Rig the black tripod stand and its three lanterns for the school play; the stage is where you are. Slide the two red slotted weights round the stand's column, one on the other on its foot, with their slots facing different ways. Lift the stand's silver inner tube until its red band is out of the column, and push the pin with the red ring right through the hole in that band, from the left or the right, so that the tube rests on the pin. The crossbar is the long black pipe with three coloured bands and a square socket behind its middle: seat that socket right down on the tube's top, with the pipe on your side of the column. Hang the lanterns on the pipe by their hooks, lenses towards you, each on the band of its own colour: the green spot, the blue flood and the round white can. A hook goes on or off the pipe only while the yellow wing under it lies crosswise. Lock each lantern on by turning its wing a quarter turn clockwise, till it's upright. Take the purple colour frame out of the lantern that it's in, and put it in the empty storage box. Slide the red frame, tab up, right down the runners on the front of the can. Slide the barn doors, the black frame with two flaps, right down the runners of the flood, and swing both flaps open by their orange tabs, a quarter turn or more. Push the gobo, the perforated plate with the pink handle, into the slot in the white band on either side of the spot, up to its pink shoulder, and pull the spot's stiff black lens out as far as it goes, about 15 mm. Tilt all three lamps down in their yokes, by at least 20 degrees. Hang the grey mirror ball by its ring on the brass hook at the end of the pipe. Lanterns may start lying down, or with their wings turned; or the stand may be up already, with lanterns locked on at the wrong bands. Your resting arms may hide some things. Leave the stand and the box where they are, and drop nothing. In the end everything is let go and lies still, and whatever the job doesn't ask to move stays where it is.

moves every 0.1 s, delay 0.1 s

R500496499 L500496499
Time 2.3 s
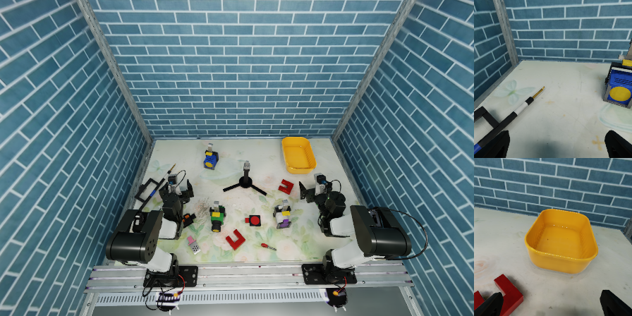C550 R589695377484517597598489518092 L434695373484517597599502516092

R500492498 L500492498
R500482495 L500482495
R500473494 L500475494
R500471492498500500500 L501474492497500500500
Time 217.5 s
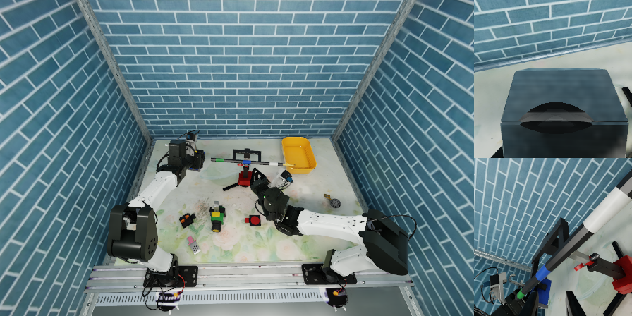C550 R521660365476505597548587507027 L456674396521553582597499475067

R510506495502488484500 L489469457505498500490
R510505495503487485500 L490470456504498500490
R510506495504487485500 L490471456504497500490
R509507494504487485500 L491474456503497500490
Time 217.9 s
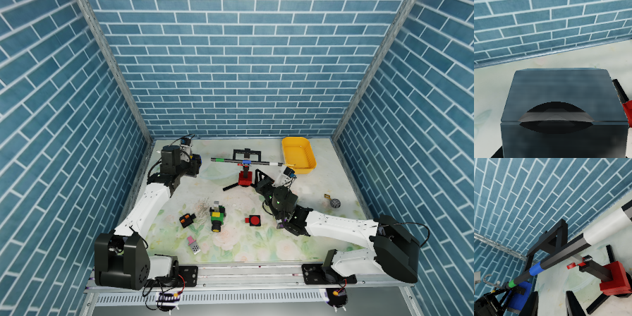C550 R524661365467507594559579515027 L454667384521552583597500476067

R508506493504487485500 L500478456503496499490
R508505492505486486500 L510482457502496499490
R509505493505486486500 L516485459502496499490
R509506492505486486500 L522489464502496499490
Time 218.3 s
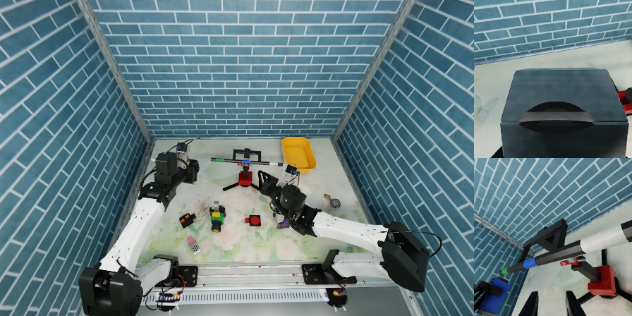C550 R527662364458508590567570525027 L456661371519551584598500478067

R508506492506485486500 L524492470502493499490
R507507491506486487500 L522495476502492499490
R507507491506486487500 L522495479503491498490
R507507490507485487500 L519493480504489498490
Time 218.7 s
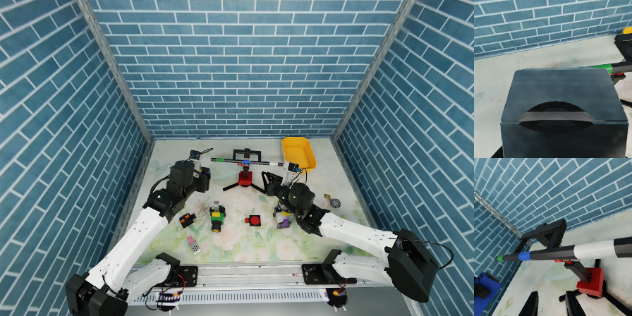C550 R530663364449510585572560536027 L469660361521553582597500475067

R507505490507485488500 L517492482504488498490
R508506489507485489500 L520493485504489498490
R506506489508484489500 L521494489504488498490
R506506488508485489500 L523491491505488497490
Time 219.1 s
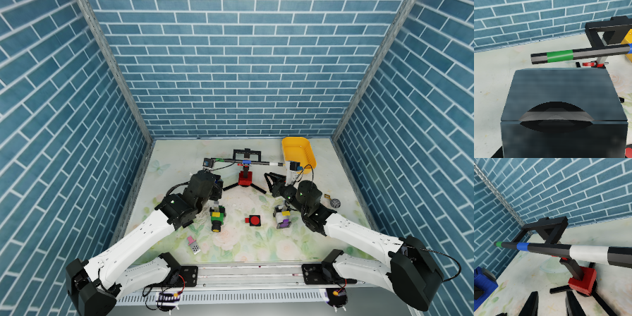C550 R534664364441511580573549548027 L480663354518554582597501478067

R506506488508484490500 L525490496507488496490
R506505487509484490500 L525492501507488495490
R507505488509484491500 L523495505507488495490
R506506487510484491500 L525497509508490495490
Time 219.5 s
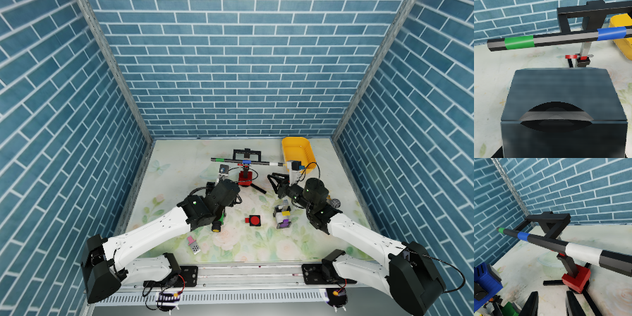C550 R537666363432512573571538559027 L493668351514556582598503481067

R506506486511483491500 L528496512509491494490
R506506486511484491500 L528495513509492493490
R506505486512483492500 L528493514509492493490
R506505486512484493500 L525491514509493493490
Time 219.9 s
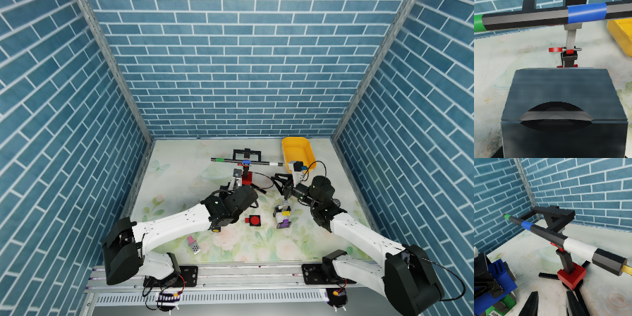C550 R540667363425512565566526571027 L503675352511556582599504484067

R505506487510485494500 L521489513508493493490
R502505488508488496500 L513485511508494494490
R501504488508488496500 L507484513508494494490
R502503490508489497500 L504484515508495495490
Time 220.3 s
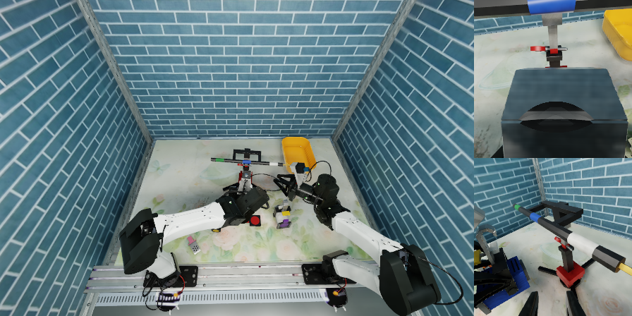C550 R542668361419512557558516580027 L511679354511555583599502486067

R504503491508490497500 L503485516507495496490
R504502492507492498500 L503485516507495496490
R503501492506493499500 L500484515507495497490
R503501492506493499500 L497483516507495497490
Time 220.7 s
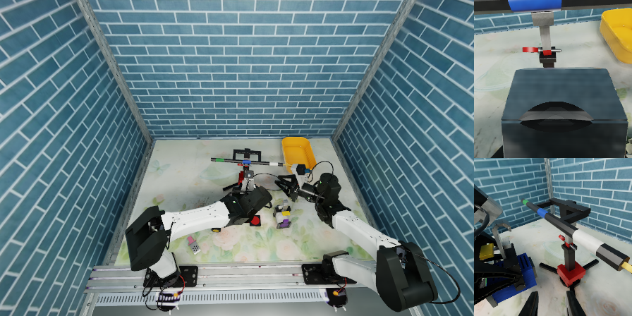C550 R543668361415511551552509585027 L514681356511554583599501486067

R504502493506493498500 L495482516507496497490
R505502493507493498500 L495482517506496497490
R504502493507493499500 L495482515506496498490
R503501493506493499500 L496484511505497498490
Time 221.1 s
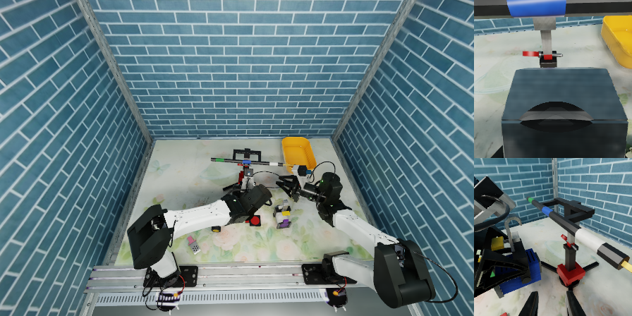C550 R544669360413511547548505588027 L514681359511553584599500488067

R502500493505495500500 L497484508505498499490
R501500493503496500500 L497483508505498498490
R501499495502497500500 L496483508505498498490
R502500495 L496483508505497498490
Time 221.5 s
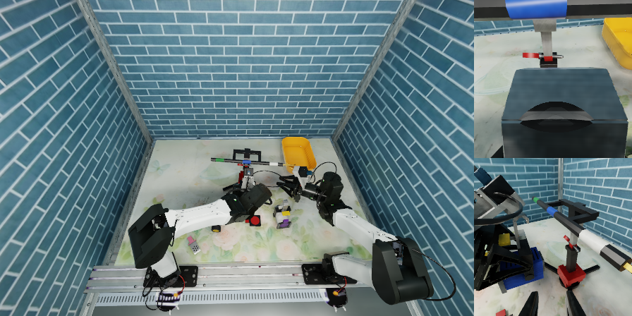C550 R544669360411510544544501590027 L514681359510553584599500488067

R502501496 L496484507505497498490
R502501497 L496484507505497499490
R502501497 L496484507505497499490
R502500497 L495484507505497499490
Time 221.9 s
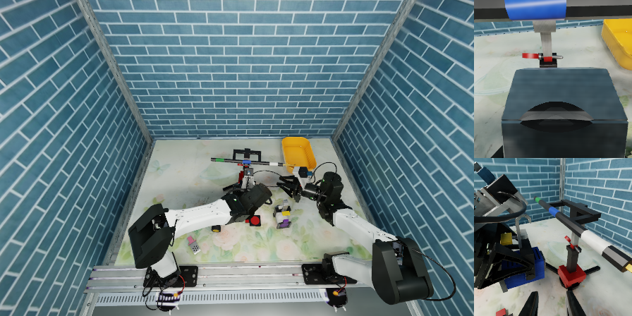C550 R544669359410510543544500590027 L514681359511553584599500488067

R502500497 L495483507505497498490
R502500497 L495482507505497498490
R502500497 L495482507505497498490
R502500497 L495482507505497498490
R501501497 L495482507505497498490
R501501497 L495482507505497498490
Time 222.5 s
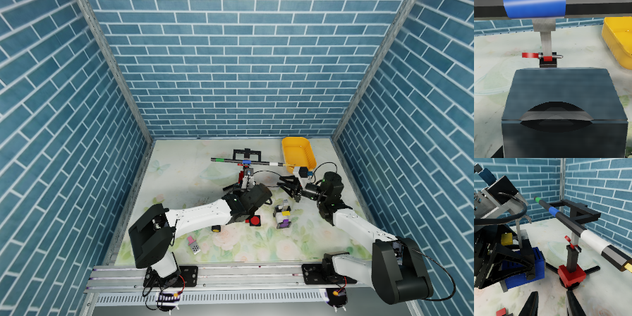C550 R545669359410509543543500590027 L514681359510553584599500488067

R500501497 L496483507505498498490
R501501498 L496485505504498499490
R501501498 L497488503503498499490
R501501498 L497489501503499499490
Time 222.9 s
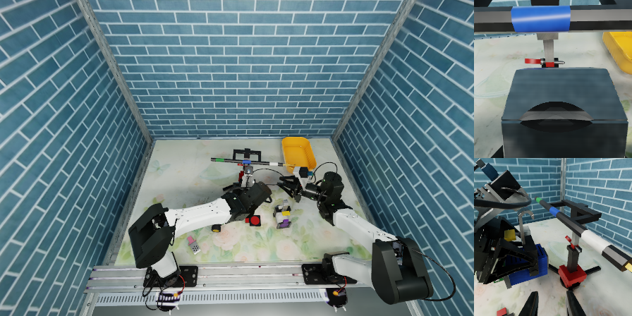C550 R545669359410509543543500590027 L514679361510551585599499489067

R500501498 L497491501
R500501498 L496493500
R500501498 L496493500
R500501498 L496493500
